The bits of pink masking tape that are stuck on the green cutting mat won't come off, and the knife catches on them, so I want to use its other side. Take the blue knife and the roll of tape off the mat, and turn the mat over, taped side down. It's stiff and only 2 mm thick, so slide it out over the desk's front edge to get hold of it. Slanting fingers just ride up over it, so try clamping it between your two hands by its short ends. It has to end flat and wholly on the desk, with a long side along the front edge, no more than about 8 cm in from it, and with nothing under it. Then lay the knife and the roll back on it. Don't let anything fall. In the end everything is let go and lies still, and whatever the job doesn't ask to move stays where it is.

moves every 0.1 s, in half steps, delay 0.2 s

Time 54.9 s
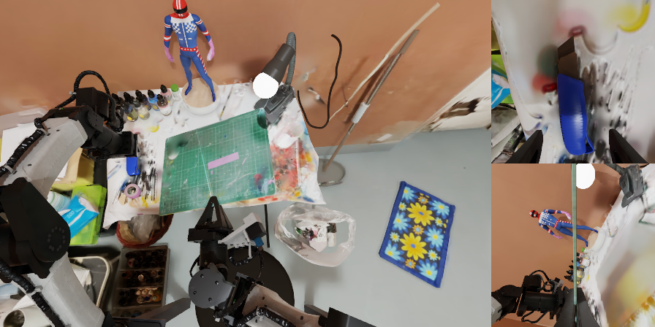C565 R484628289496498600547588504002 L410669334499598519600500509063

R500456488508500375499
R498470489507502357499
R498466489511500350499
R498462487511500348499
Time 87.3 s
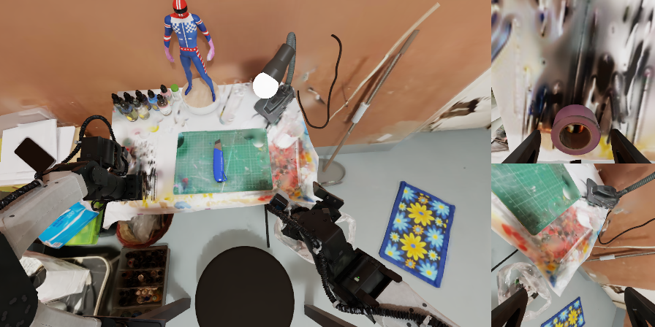C565 R535645294492559580551433554094 L415677304498598517600500510067

L500544500
L500546500494500499500
L500500500500500500500
hold
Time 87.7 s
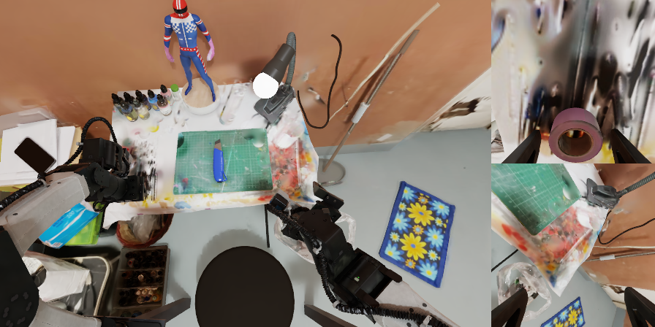C565 R535645294492559580551433554094 L415678304498598517600500510067

L500500500
hold
L500496500500500500485
L500492500500500500485
L500492500500500500471
L500494498500500500479
L500496498498500500489
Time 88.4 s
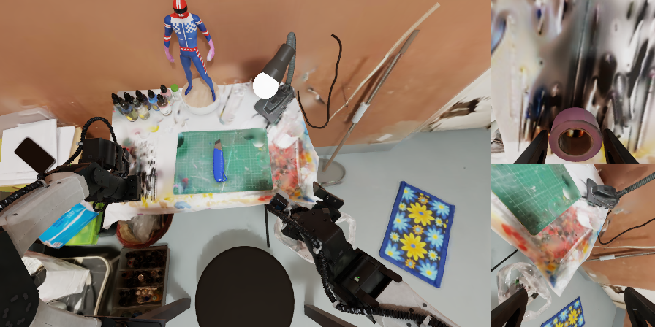C565 R535645294492559580551433554094 L415677305498598518600500510043

L500498498498500500491
L500498498498500500491
L500498498498500500491
L506456501
L509412504
L531400522500506500490
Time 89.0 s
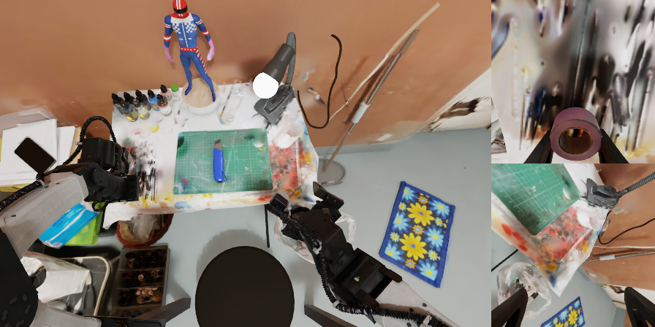C565 R535645294492559580551433554094 L415677304498598518600500510042

L551408535502512500490
L557448522496514499490
L562480515488514500490
L565498522488514500490
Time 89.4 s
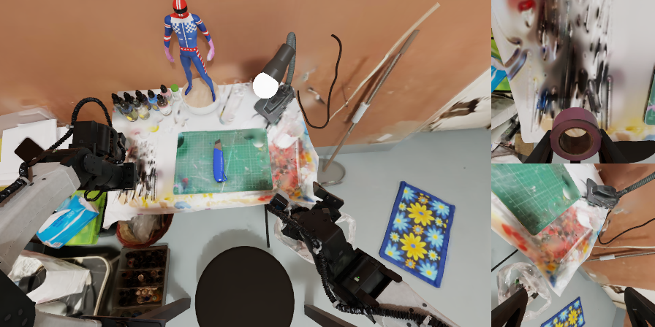C565 R535645294492559580551433554094 L420663310499597523600500505042

L575506538490516500490
L560518529488512500490
L558522529487510502490
L559520533489510502490
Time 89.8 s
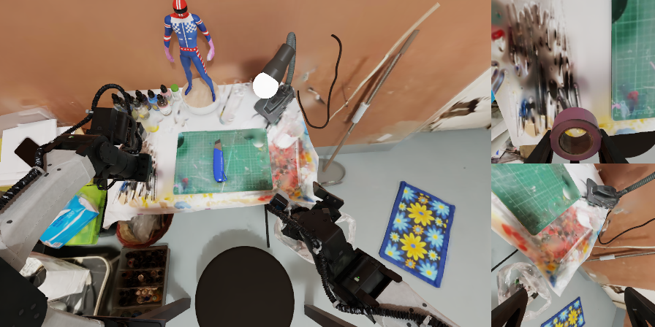C565 R535645294492559580551433554094 L432659316502597523600500493041

L574518542491514503490
L559520531491512503490
L558520531489512502490
L559524533489512504490
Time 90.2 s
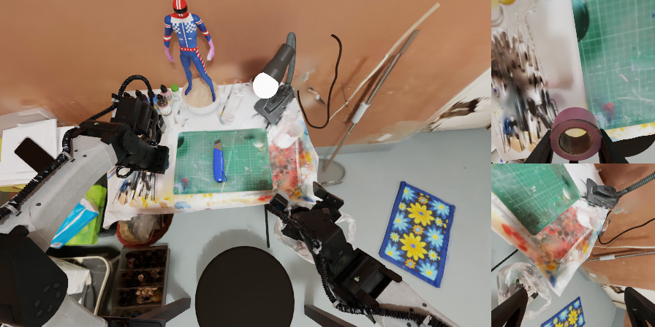C565 R535645294492559580551433554094 L442658322504597523599499484041

L574524542489516504490
L560528527489514504490
L548546517487512504490
L536562513487510504490
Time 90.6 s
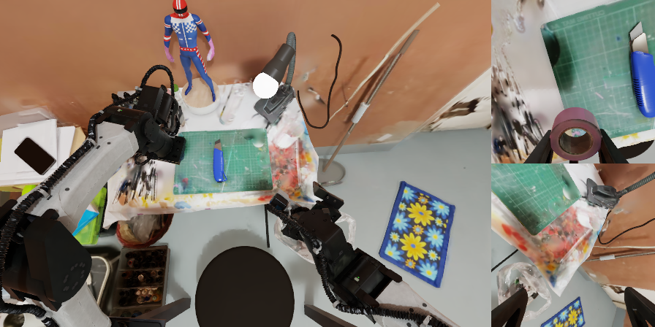C565 R535645294492559580551433554094 L451658328506597523597499478041

L527560511489508504490
L523568506491506504490
L515566505493506503490
L511564506495504503490
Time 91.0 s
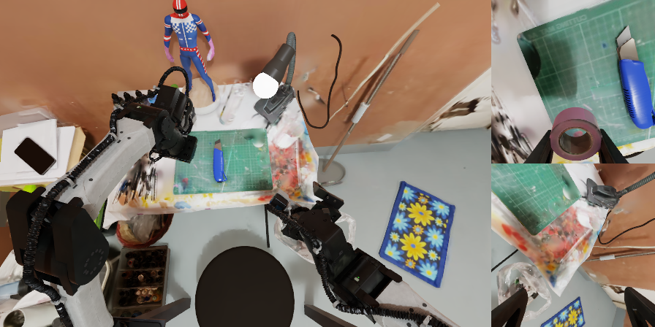C565 R535645294492559580551433554094 L456663330506598519597499474041

L507572505493504503490
L508574503493504503490
L508572503493504503490
L508562503496504501490
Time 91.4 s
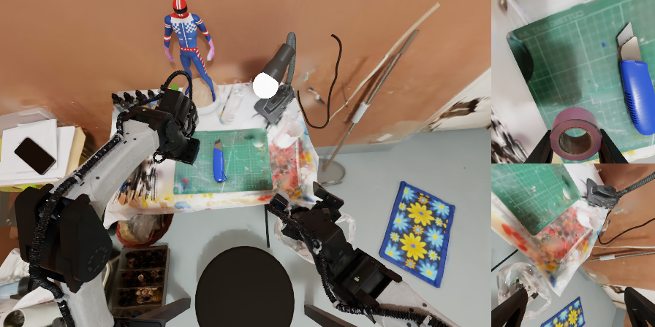C565 R535645294492559580551433554094 L457666330506598519596500474041

L508558503
L508558503
L508558503495504503490
L508560503495504503490
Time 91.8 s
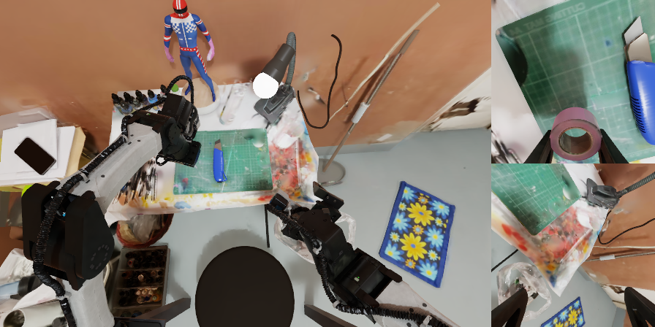C565 R535645294492559580551433554094 L457670330506598519596499474041

L506560501493504503490
L506556499493504503490
L506550499493504503490
L506546499493504503490
